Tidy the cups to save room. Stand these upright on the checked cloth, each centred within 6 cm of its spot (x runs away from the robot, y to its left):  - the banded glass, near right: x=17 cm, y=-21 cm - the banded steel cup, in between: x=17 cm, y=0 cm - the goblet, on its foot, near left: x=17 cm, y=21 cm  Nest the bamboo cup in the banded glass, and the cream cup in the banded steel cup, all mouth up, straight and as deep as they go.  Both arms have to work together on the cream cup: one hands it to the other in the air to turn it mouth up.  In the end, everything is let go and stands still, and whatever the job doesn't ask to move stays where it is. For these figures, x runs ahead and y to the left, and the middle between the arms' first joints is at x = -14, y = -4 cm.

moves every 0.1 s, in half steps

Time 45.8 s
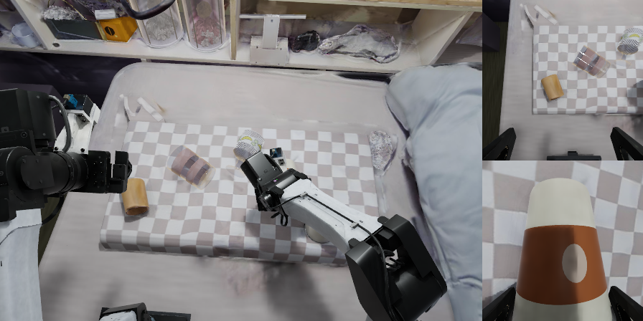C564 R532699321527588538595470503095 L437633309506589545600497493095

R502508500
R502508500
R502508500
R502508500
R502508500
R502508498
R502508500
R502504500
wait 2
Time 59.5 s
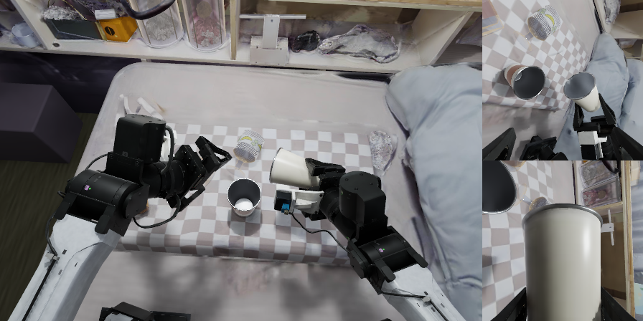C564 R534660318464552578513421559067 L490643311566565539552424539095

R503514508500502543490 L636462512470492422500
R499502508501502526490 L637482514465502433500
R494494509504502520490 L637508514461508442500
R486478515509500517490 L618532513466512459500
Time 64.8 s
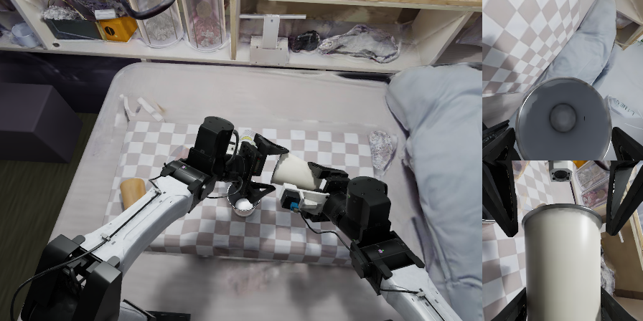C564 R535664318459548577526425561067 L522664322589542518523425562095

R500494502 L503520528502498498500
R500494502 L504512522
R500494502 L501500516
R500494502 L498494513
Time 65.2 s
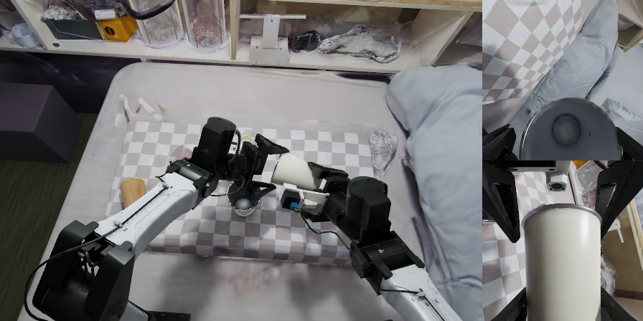C564 R535664318459548577526425561067 L523667324589542518523425562095

R500494502 L498492511
R500494502 L497492509
R500494502 L497492509
R500494502 L496492509
R500494502 L496492509
R500496502 L497492509
R500496502 L497492509
R500496502 L496492509
R500496502 L496492509
R500496502 L496492509
L496492509
L496492509
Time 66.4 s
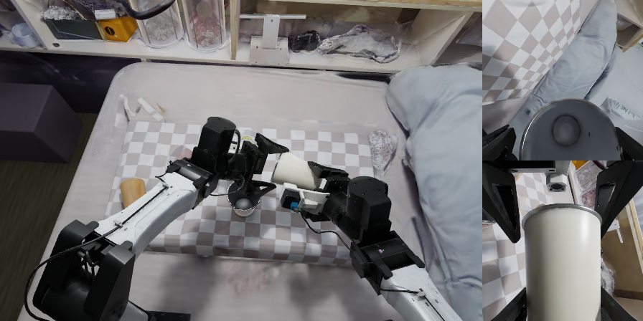C564 R535663318458548577526425561067 L523667325589542518522425562095

L497494507
L499494504
L501494504
L501494504
L501494504500500498468
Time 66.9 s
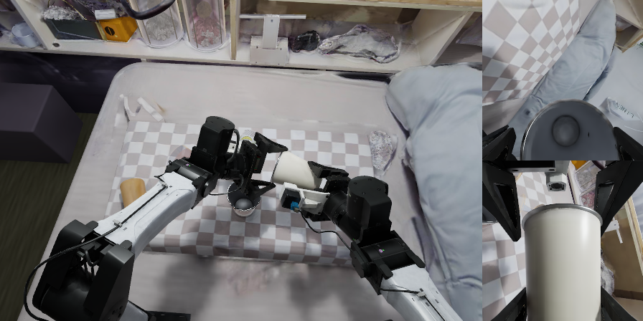C564 R535663318458548577526425561067 L522667326589541519522424561089

L501494504500500500468
L502498500498502500480
L502500498498502500480
L502500498498502500480
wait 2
R502498502500502500529
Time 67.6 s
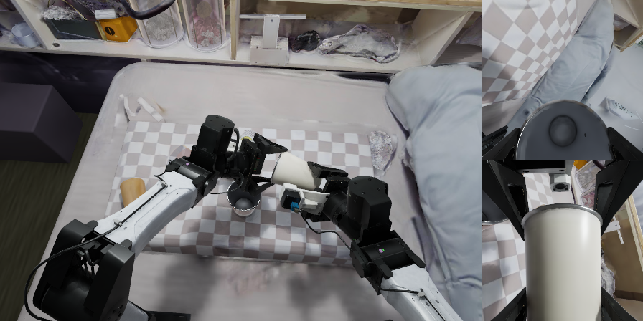C564 R535663318458548577526425561069 L522666326589541519522424561083

R502498500500502500529
R502500500500502500523
R504514491 L500492500
R504514491 L502492500
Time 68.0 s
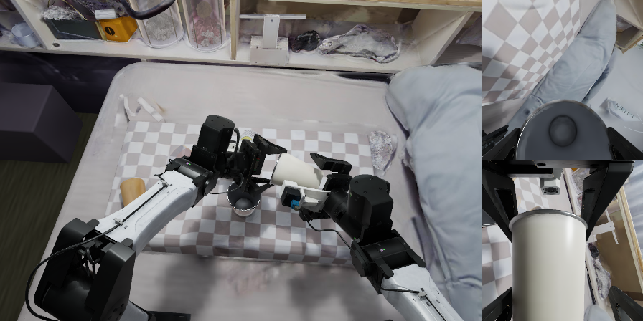C564 R535661319458546579526423559094 L522667326589542518522425562083

R504514489494500499500 L502492500
R509520474489496498500 L502492500
R515526457485492497500 L502494500
R529528436481490497500 L502494500
R536532418477488496500
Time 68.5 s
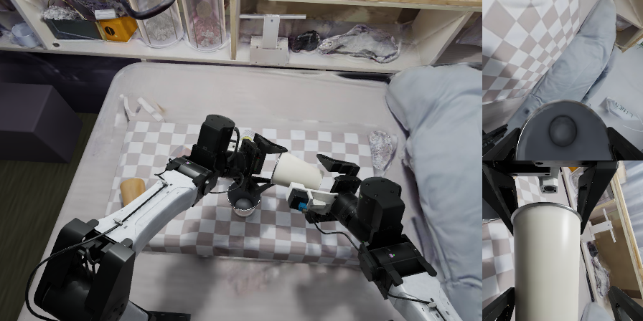C564 R539658317458545579527423558094 L522667326589541518522425563083

R557536410464504504500 L490502500521504514490
R571546408450518513500 L482508499540508527490
R575532419439534523500 L468496494560514542490
R573510430435544532500 L463476488574520548490
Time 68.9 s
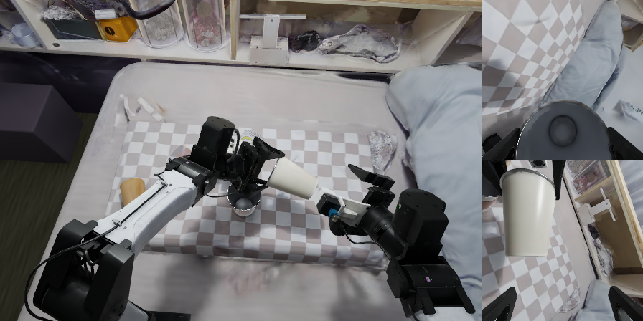C564 R553653309467550580540431560094 L519670325585550520534421551083

R564484438435550536500 L456446484583526552490
R562476438434556540500 L456430482587530553490
R558480441434558540500 L452426482584534558490
R560484440434560540500 L448434481580534563490
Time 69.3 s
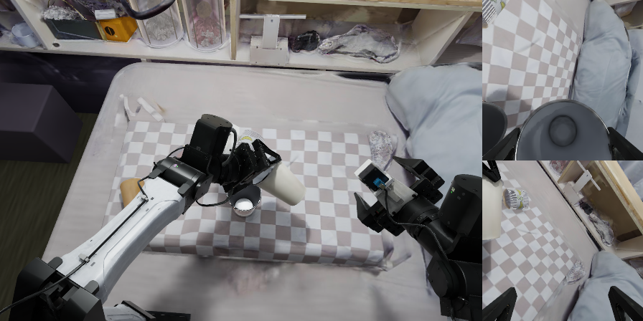C564 R565636307480556580567448553094 L514660322575559528558420513083

R556494441434562540500 L446438483577536565490
R552500442435562542500 L446442481573538568490
R544506441435564544500 L447444485574540570490
R542508442435568546500 L449442487574542570490
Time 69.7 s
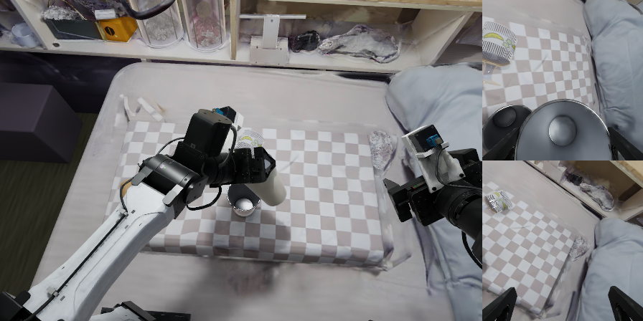C564 R576625306493568573589471536094 L508652319563569536578442476083

R535516449439566546500 L454446492574544570490
R533524455441566547500 L459448499575542568490
R522542465445558543500 L470460505574538558490
R515550471450550540500 L479470508570534548490
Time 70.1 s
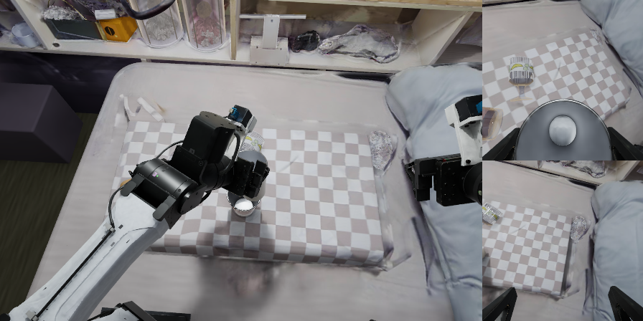C564 R584621306500578563599492510094 L505647317552573545580477445083

R504562475461534530500 L484498503551522533490
R500568476467522520500 L487526498534512520490
R492570469470510516500 L490538500521504513490
R487578464470504512500 L490534502514502508490
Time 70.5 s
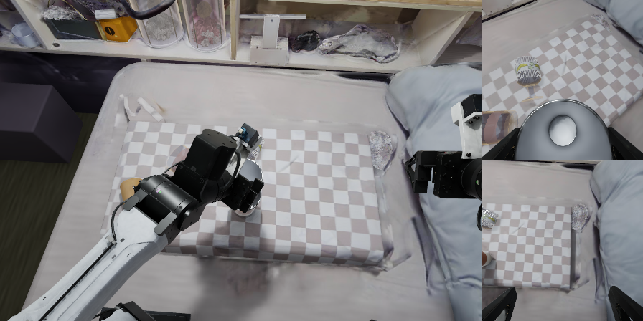C564 R585626306501582557600500499094 L503655314547575546576492436083

R488566466474502511500 L495506507517500503490
R488548468479500508500 L500488510518498499490
R489532472485500505500 L500478512518498497490
R489530472485500505500 L500476510518498497490
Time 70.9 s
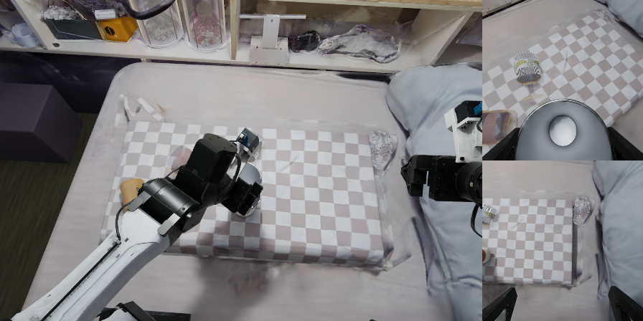C564 R585629306500584554600501498094 L502657314546575546576493435083

R489532472485500505500 L500476510516498497490
R489534472483500505500 L497478509514496499490
R487534472483498507500 L497480509514496499490
R487534472483498507500 L497480509514496499490
R487534472483498507500 L497480509514498499490
R487534472483498507500 L499480508514498498490
R487534472483498507500 L499480506514498498490
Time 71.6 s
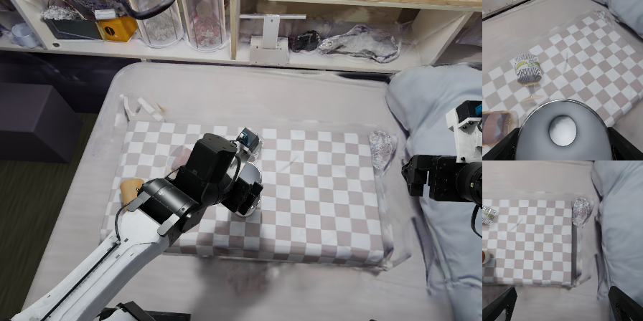C564 R586629306500584554600501497094 L502657315546575547576493435083

R487534472483498507500 L497480509514496498490
R487530474483498505500 L497480509514496499490
R488522480487498504500 L497480509514496499490
R491512485492498503500 L497480509514496498490
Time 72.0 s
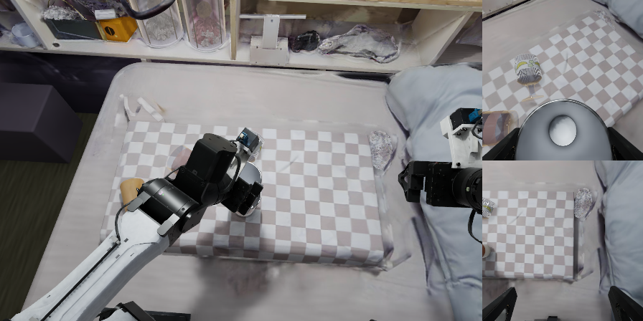C564 R585632303499587550600503497094 L502657315546575547576493435083

R494508489494498503500 L499480508514498498490
R494508491 L499480508514498498490
R495506493 L497480509514496498490
R495506493 L497480509514496499490
R495506493 L497480509514496499490
R493506493 L497480509514496498490
R493506493 L499480508514498498490
R493506493 L499480506514498498490
R493506493 L499480508514496498490
R493506493 L497480509514496499490
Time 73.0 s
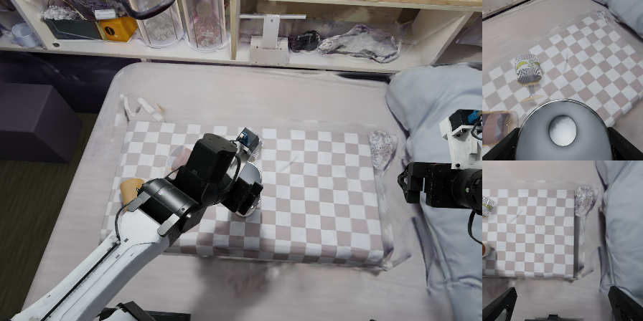C564 R585633303499587549600503497094 L502657315546575547576494435083

R493504495 L497480509514496499490
R495504495 L497480509514496498490
L499480506514498498490
L499480506514498498490
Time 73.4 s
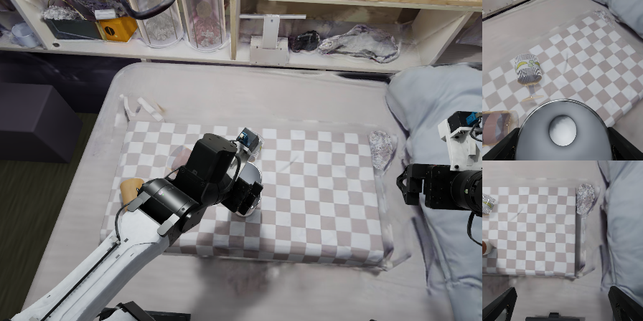C564 R584633302498588548600504497094 L502657315546575547576494435083

L499480508514498498490
L497480509514496498490
L506486511516502499490
L515490514518508499490
L515506518520508498490
L518520519518506497490
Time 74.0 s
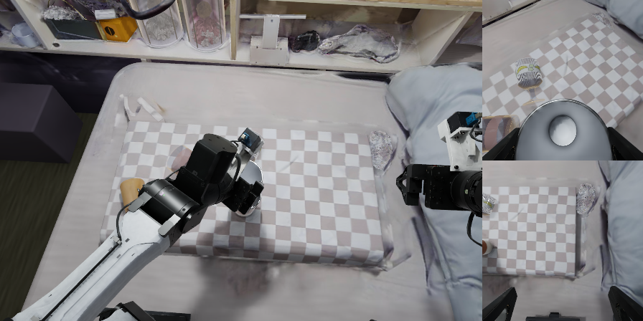C564 R584633302498588548600504497094 L503658315547574548574496433083

L513540516514504498490
L511548514511502496490
L508548511511500496490
L508544509510500498490
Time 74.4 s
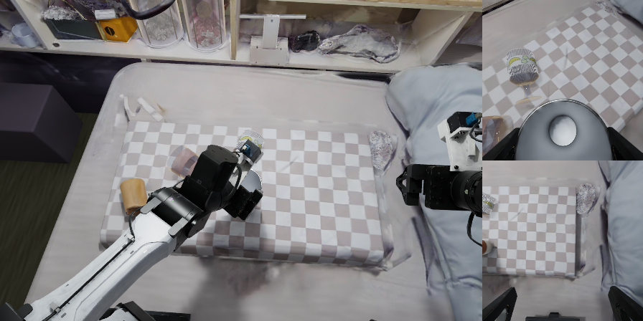C564 R584633302498588548600504497094 L503668315547575547574496432083

L508532509512500498490
L506526509510500498490
L503522506508500499490
L503520504506500501490
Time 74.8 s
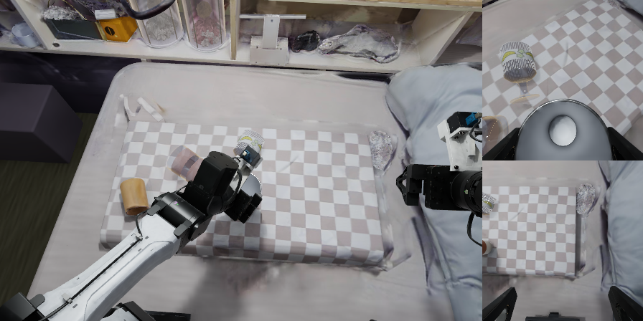C564 R584633302498588548600504498094 L503673315547575547574496432083

L501512504508500499514
L501506504508500499512
L501502504508500499510
L502500502506500501500
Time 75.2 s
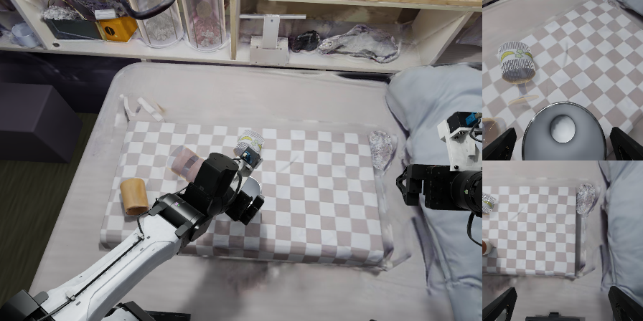C564 R584633302498588548600504498094 L504674315548574547573496432094

L500502500506500501500
hold
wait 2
L498504500
hold
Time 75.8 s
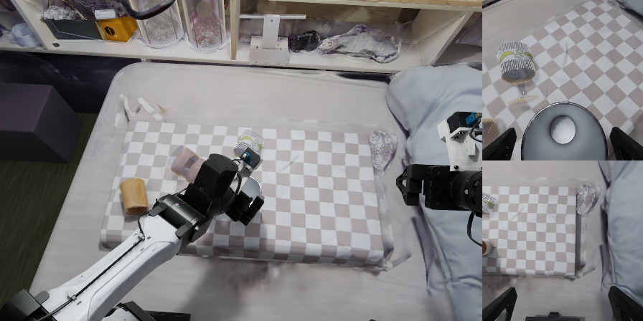C564 R584633302498588548600504498094 L504675315548574547573496432094

hold
L498496502
hold
hold
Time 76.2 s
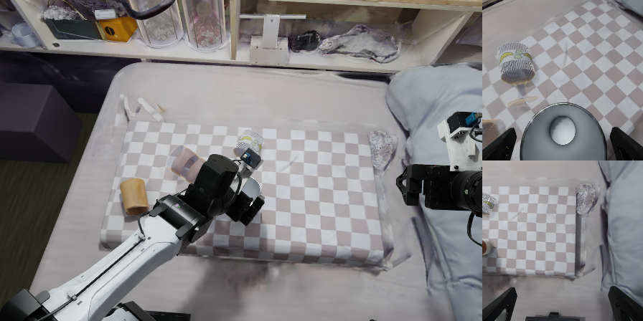C564 R584633302498588548600504498094 L504675315548573548573496432094

hold
hold
hold
L498496500
L498496500
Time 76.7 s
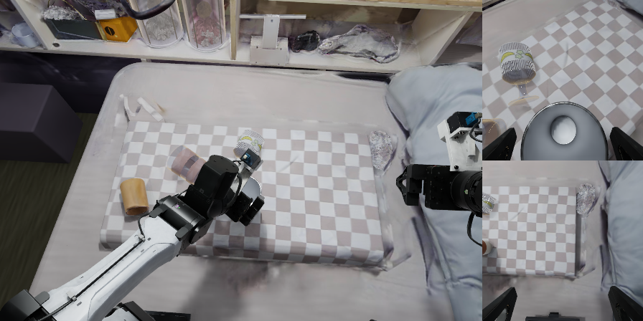C564 R584633302498588548600504498094 L504675315548573548573497432094

hold
hold
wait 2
L489498484494500503500
L476496468491500506500
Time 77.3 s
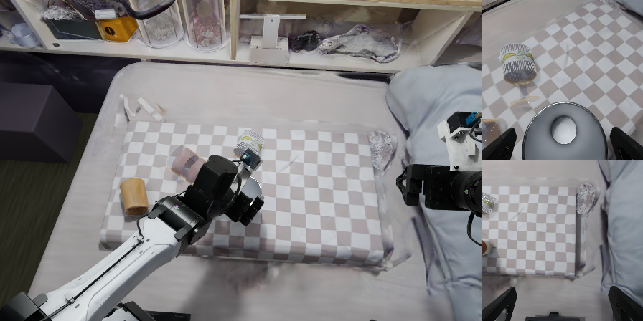C564 R584633302498588548600504498094 L503674315548573549573498432094

L466478459491500506500
L462466456493500505500
L460472460484494503500
L463482466478488500500
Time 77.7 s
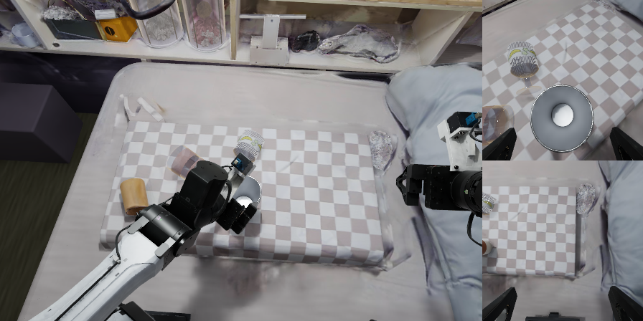C564 R584633302498588548600504498094 L499668309547574549574497432094

L455492488461472497500
L450498503450458493500
L443498523441444488500
L440506529433436488500
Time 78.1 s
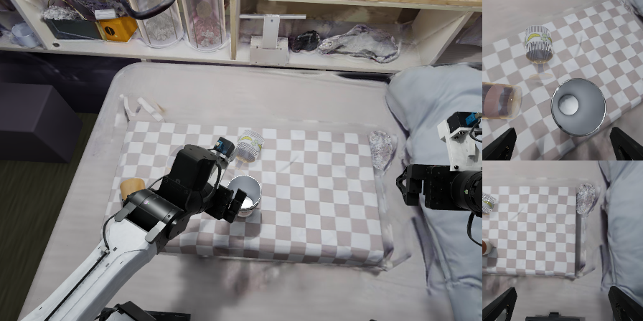C564 R584633302498588548600504498094 L491665313540580544585485450094

L434508530430430486500
L434508528430426486500
L431506523430424484500
L431508521430422484500
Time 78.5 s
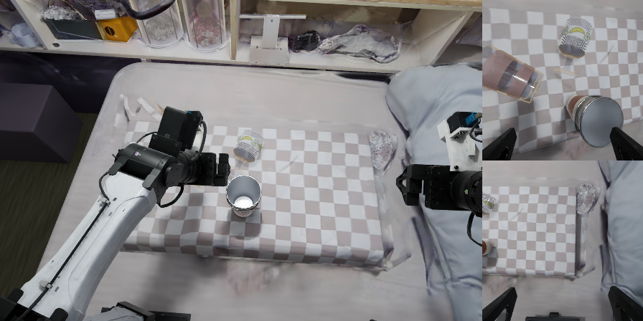C564 R584633302498588548600504498094 L482664322532588535595472485094

L429512521432420484500
L430514519432418486500
L435518520432414486500
L437520522435412487500
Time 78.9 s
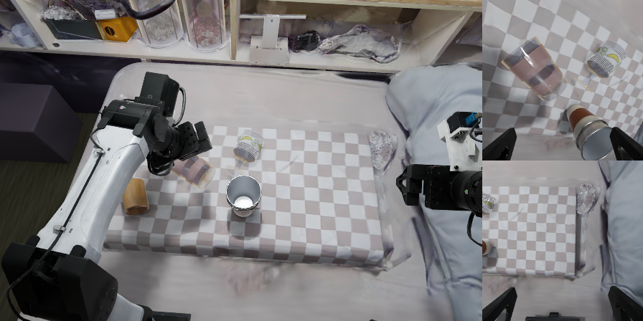C564 R584633302498588548600504498094 L469664333526594522588467536094

L447536524439414487500
L458548526441416488500
L475566529451430489500
L488576535460444491500
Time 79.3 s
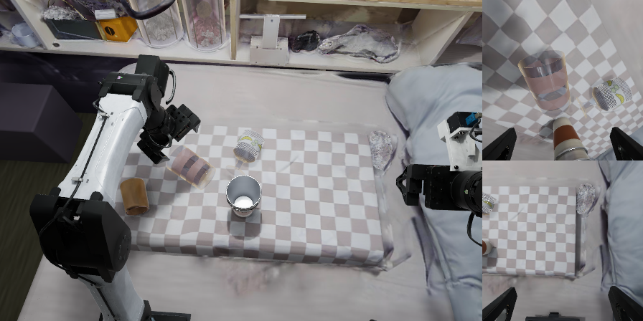C564 R584633302498588548600504498094 L463672342524596512567474570094

L498578511468462494500
L503574493475476494500
L504560475479486496500
L504556467479490498500
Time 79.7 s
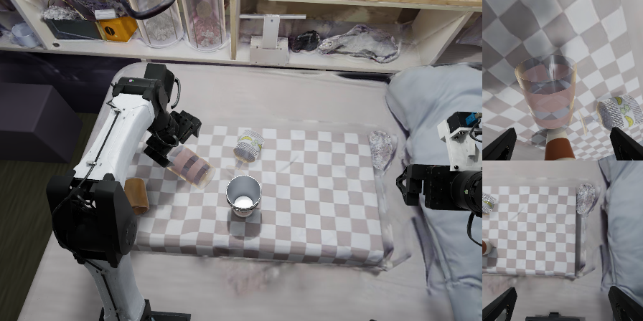C564 R584633302498588548600504498094 L463681344524597507559480578094

L503538473481494497500
L503524481485494497500
L501514486487494496500
L501514484487494496500
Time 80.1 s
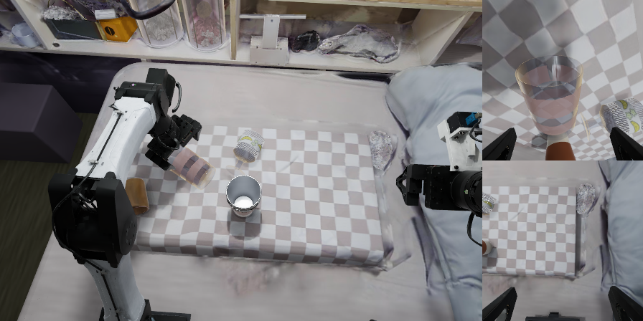C564 R584633302498588548600504498094 L463684343524597506558481579094

L501514482487494498500
L500514480486496499500
L500514480486496499500
L500514480486496499500
L500514480486496499500
L500514480486496499500
L500514480486496499500
L500514480486496499500
L500514480486496499500
L501514482487496498500
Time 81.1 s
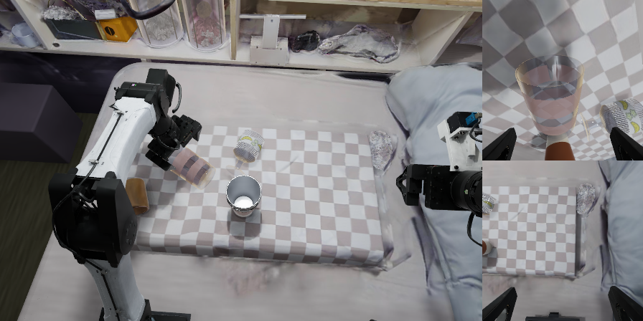C564 R584633302498588548600504498094 L463684342524597505557482580094

L499512484487496498500
L500508488491498497500
L498504490494498499500
L501504494
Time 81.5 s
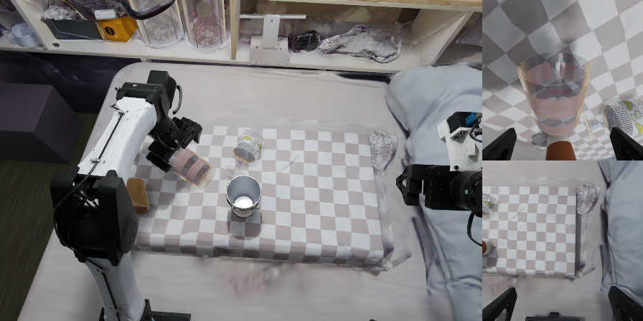C564 R584633302498588548600504498094 L463685341524597503556483581094

L499504494
L500514502500498500500
L502524512504498499500
L502544510
L502556510
L505564503500500500500
